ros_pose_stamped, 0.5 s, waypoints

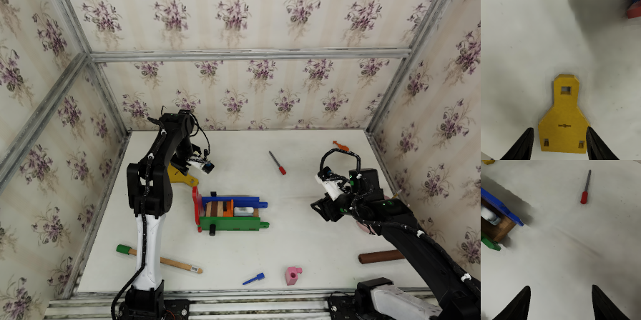R 280 -209 152, 56 39 -74, 58 -82 1, 62. L 473 240 88, 6 -1 -100, -85 52 -5, 53. Camera -149 59 875, 64 -2 -77, -2 -100 0
right_pose: {position: {x: 0.2795, y: -0.2093, z: 0.1517}, orientation: {x: -0.887, y: -0.283, z: -0.348, w: 0.106}}
right_gripper: {position: 0.0616}
left_pose: {position: {x: 0.4733, y: 0.2402, z: 0.0882}, orientation: {x: -0.490, y: 0.871, z: -0.018, w: 0.022}}
left_gripper: {position: 0.0532}

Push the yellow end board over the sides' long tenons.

right_pose: {position: {x: 0.2778, y: -0.2011, z: 0.1504}, orientation: {x: -0.870, y: -0.302, z: -0.367, w: 0.130}}
right_gripper: {position: 0.0621}
left_pose: {position: {x: 0.4635, y: 0.2350, z: 0.0699}, orientation: {x: -0.479, y: 0.878, z: 0.002, w: -0.002}}
left_gripper: {position: 0.0539}
